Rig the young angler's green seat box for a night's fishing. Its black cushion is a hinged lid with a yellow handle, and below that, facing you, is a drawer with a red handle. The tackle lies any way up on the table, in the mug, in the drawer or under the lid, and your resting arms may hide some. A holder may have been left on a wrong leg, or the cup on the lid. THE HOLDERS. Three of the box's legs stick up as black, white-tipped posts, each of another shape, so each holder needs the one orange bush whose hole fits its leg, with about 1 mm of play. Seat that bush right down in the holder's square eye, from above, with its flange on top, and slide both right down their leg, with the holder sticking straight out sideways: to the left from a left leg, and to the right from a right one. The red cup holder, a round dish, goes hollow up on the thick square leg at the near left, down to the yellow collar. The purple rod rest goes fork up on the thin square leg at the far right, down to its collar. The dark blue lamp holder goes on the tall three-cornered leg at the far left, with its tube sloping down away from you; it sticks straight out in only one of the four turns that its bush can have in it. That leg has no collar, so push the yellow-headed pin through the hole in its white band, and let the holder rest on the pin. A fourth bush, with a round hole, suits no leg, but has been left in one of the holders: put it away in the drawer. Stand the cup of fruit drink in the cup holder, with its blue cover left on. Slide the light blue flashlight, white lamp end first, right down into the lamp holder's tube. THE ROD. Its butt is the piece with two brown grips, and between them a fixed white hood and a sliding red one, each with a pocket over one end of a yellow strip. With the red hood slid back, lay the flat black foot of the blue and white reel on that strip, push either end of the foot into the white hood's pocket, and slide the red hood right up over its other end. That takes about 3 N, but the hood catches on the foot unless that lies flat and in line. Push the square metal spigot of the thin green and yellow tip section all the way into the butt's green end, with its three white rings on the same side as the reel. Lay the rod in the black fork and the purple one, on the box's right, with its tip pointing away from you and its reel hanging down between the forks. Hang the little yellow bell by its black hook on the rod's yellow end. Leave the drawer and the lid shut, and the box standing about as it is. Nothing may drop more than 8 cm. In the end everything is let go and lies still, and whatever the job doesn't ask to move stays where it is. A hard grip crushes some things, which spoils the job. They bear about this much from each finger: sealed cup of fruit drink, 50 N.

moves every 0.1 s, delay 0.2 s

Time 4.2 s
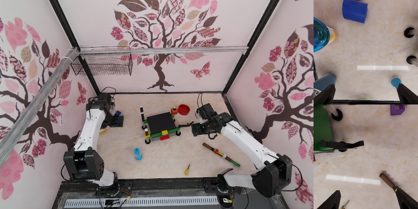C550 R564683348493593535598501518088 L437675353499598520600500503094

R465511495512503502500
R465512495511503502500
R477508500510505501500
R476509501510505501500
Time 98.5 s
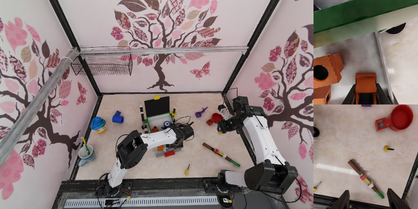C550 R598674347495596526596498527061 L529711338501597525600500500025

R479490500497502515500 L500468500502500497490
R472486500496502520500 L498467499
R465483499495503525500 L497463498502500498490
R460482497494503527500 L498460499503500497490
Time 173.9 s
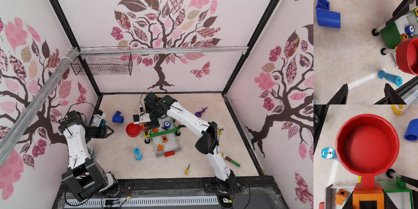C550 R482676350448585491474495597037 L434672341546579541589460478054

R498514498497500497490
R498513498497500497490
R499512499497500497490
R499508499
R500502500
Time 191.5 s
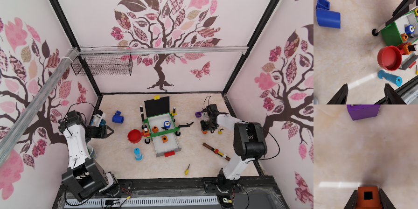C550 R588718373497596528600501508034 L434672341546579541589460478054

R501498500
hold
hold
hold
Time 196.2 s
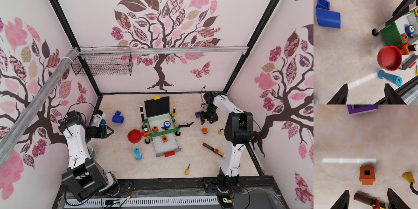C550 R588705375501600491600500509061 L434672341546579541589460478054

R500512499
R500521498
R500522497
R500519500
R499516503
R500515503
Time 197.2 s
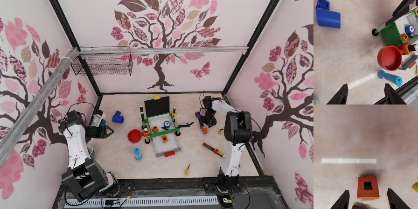C550 R588715373501600490600500509061 L434672341546579541589460478054

R500508501
R500510500
R500509499
R500506500
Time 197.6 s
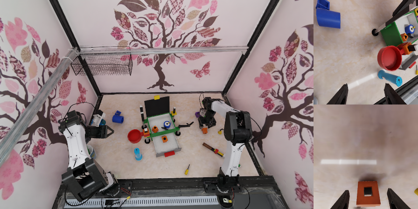C550 R588718373501600491600500509061 L434672341546579541589460478054

R500503501
hold
hold
hold
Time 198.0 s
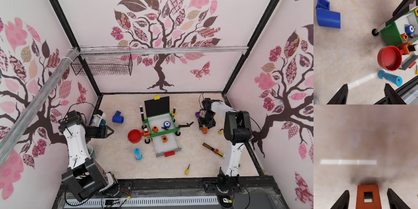C550 R588719373501600491600500509061 L434672341546579541589460478054

hold
R500500500500500500460
R500500499500500500460
R500500499500500500460
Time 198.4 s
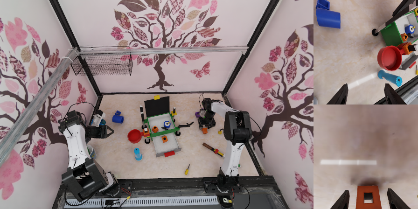C550 R588719373501600491600500509051 L434672341546579541589460478054

R500500499500500500467
R500500499500500500467
R500500499500500500467
hold
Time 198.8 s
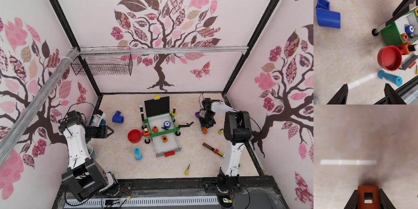C550 R588719373501600491600500509033 L434672341546579541589460478054

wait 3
R500481501502500500490
R500462503503500500490
R498455507509499502490
R496450513516498505490
R497452518524497506490
R499459521527497506490
R500467525529497505490
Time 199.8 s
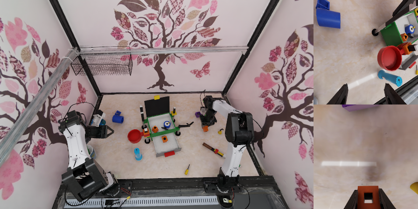C550 R588712374500600498600500509033 L434672341546579541589460478054

R502469531531498505490
R501468536533498505490
R499466539535497505490
R497464540537496505490
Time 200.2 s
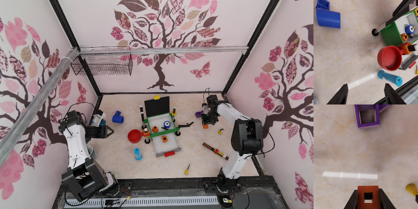C550 R587706377495598519599502511033 L434672341546579541589460478054

R496464541537496505490
R496464542538496505490
R496462544539496505490
R496462543539496505490
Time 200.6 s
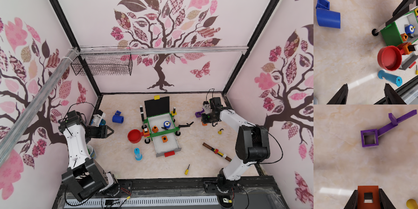C550 R586703383491590542599503515033 L434672341546579541589460478054

R496460544540496505490
R496464544540496505490
R496469543539496505490
R497468543540497505490
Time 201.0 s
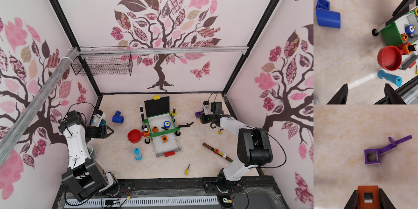C550 R584704389485576563598504518034 L434672341546579541589460478054

R498469543540498505490
R500468542540499505490
R501464540541499505490
R502459534535500504490
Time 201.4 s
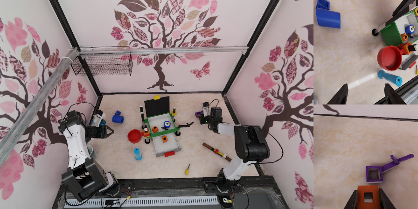C550 R582706396481557580598503522034 L434672341546579541589460478054

R502461526528500503490
R502463520522500502490
R502472515517500502490
R503482511513500501490
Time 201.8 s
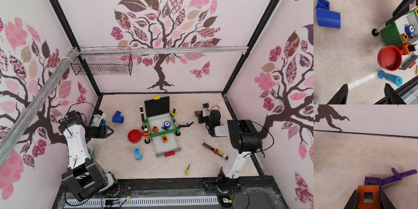C550 R582705402479539590597501522034 L434672341546579541589460478054

R503487509511500501490
R503488509510500501490
R503487509510500501490
R503483508510500501490
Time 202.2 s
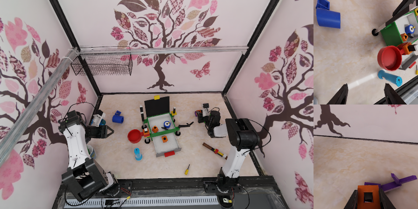C550 R582705404479534592597500523034 L434672341546579541589460478054

R503483507508500501490
R503483506507500501490
R503484507507500501490
R503483507507500501490
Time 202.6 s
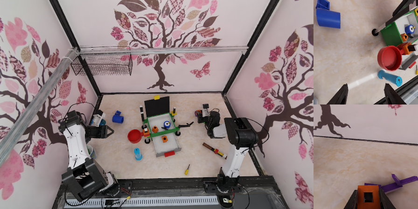C550 R582705404478532592597500523034 L434672341546579541589460478054

R503485506507500501490
R503488505505500501490
R501491504504500501490
R500495503
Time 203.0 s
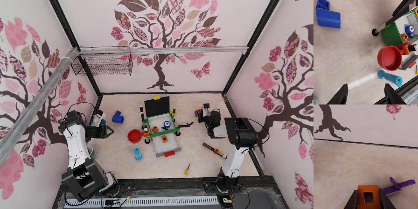C550 R582703405478528594597499523034 L434672341546579541589460478054

R500497503
R500499502
hold
hold
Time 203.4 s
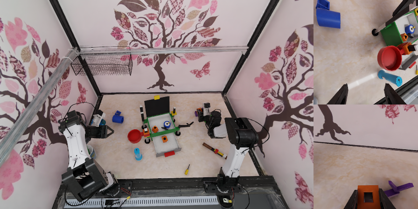C550 R583701406478525594597499523034 L434672341546579541589460478054

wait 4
R497500501500501499490
R495500503500502499490
R494499503
R495499505500504500490
R496498506501506500490
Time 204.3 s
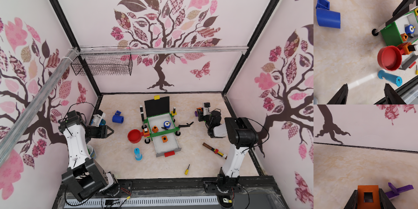C550 R583701407478525594597499523034 L434672341546579541589460478054

R499498507501507500490
R500499505501506500490
R501500505500508500490
R501501505500509501490
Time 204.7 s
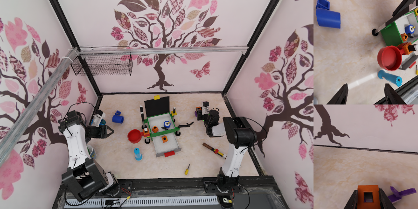C550 R581700408481524595598499520034 L434672341546579541589460478054

R500504504500508500490
R501507502500506500490
R502506501500505500490
R501501501501503500490
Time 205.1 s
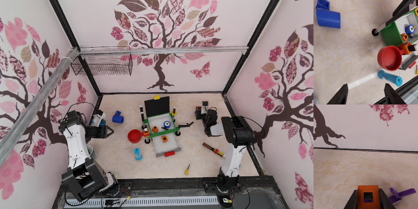C550 R582701410487524596599500513033 L434672341546579541589460478054

R501500499501502500490
R502501497500501500490
R503503496
R505506494498501500490
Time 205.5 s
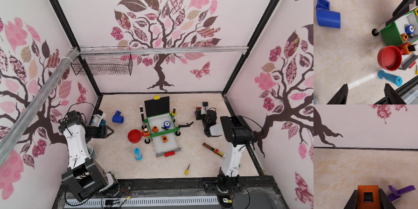C550 R582702410489524596599500511033 L434672341546579541589460478054

R504507493
R504507493
R503507493
R501507494
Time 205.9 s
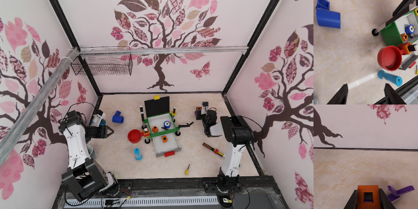C550 R583702410489524596599500511033 L434672341546579541589460478054

R501507494
R501505495
R501503497
hold
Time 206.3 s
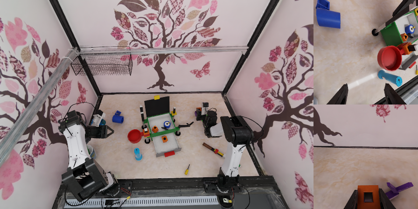C550 R583704409490525596599500511033 L434672341546579541589460478054

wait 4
R501501500500501499490
R502501499
R502501499501501498490
R502502500502501498490
R502501501502501498490
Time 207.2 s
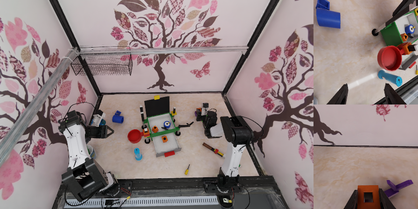C550 R583704408490526596599500511033 L434672341546579541589460478054

R501502501
R501500500
R500499501500500499490
hold
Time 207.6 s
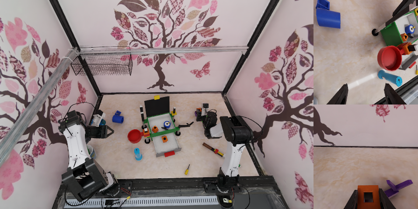C550 R583704408490524597599500510033 L434672341546579541589460478054

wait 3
R500503500498500499490
R501507500496500499490
R501507499496500499490
R501505498
R498503498
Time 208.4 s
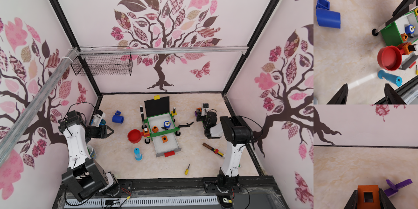C550 R584705408490525596599500510033 L434672341546579541589460478054

R495503499
R495501502500500500490
R496498506
R500497508
R502497509
R502499505
R501503501500499500490
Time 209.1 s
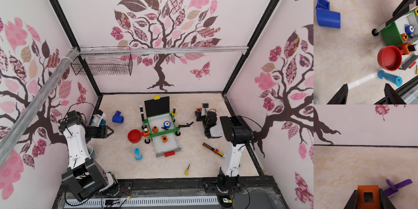C550 R584705409491525596600500510033 L434672341546579541589460478054

R501504497
R501505494
R497504494
R493502495
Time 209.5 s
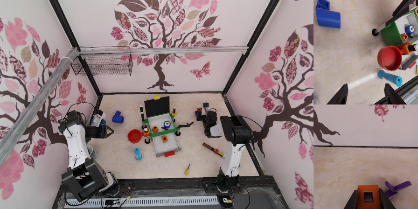C550 R584705409491525596600499509033 L434672341546579541589460478054

R493499500
R495498504
R494498505
R494498505
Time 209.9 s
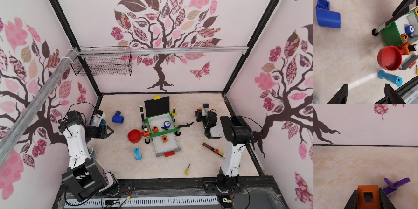C550 R584705408491525596600499509033 L434672341546579541589460478054

R494498505
R496501502
R498503500
R499503499499500500490
R499502499
R499502499
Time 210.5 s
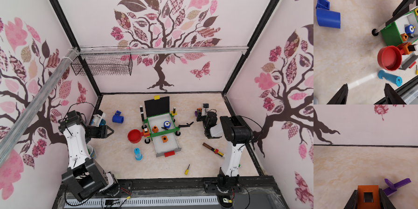C550 R584705408491525596600499509033 L434672341546579541589460478054

R499502499
R499502499
R499502499
R499502499
R499502499
R499502499
R499502499
R499502499
R499502499
R500502499
R500502499
R500502499
R500502499
R500502499
hold
R500502499
R500502499
R500502499
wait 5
R495504496500498500490
R491507492500496501490
R492507493500497501490
R493506496
R494503503500499500490
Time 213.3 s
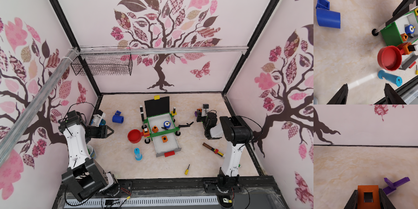C550 R584705407491524597600499510033 L434672341546579541589460478054

R494500508
R497501509
R502502509
R507497506
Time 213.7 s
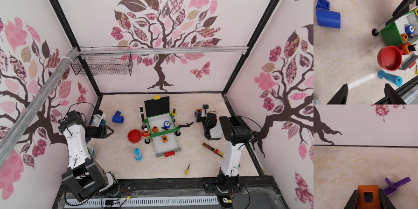C550 R583706407490524597599499510033 L434672341546579541589460478054

R509491505503499500490
R508486503505500500490
R506484500505500500490
R500483500506500500490
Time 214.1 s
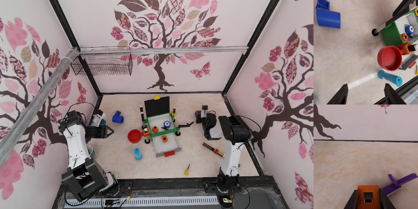C550 R584710406489528595599500511033 L434672341546579541589460478054

R496480501507499500490
R496476504508500500490
R498475509508500500490
R498475512508500500490
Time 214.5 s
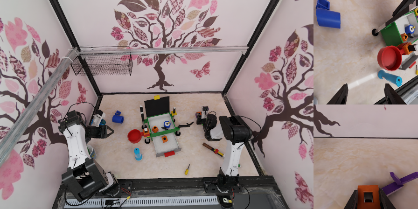C550 R584711405490530595599500511033 L434672341546579541589460478054

R497475515508500500490
R498475515508500500490
R498475514508500500490
R498480510507500500490
R499484507506501500490
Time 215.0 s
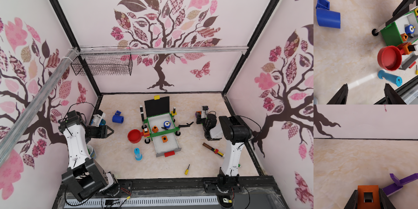C550 R584711406489529595599500511033 L434672341546579541589460478054

R499483507506501500490
R499483507506501500490
R499483507506501500490
R499483507506500500490
R499483507506500500490
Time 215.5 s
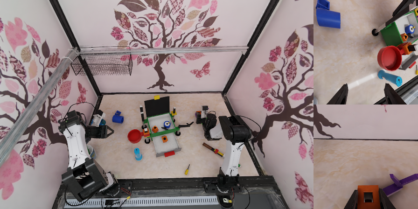C550 R584710406489529595599500511033 L434672341546579541589460478054

R499484507506500500490
R499484507506500500490
R500485506505500500490
R500489505504501500490
R501493502
R501495501
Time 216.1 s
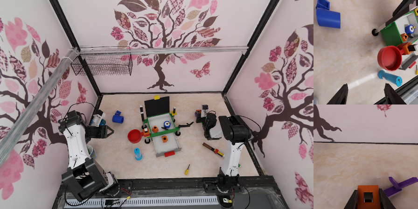C550 R583708407489526596599500511033 L434672341546579541589460478054

R501497500
R501498500
R501498500
hold
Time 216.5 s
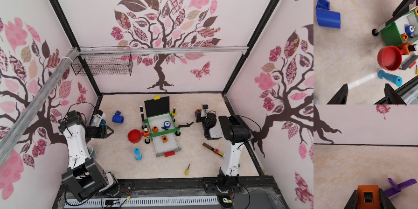C550 R583707408490524596599500511033 L434672341546579541589460478054

hold
hold
hold
hold
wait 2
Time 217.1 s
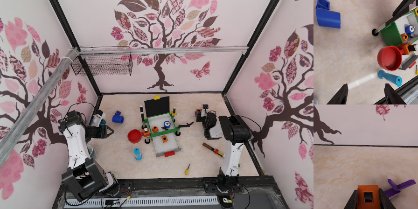C550 R583706408490524597599499510033 L434672341546579541589460478054

R500502500500501501490
R501502500500502502490
R501503500500503502490
R500505500500503502490
R499508500
R499512500
R499516501
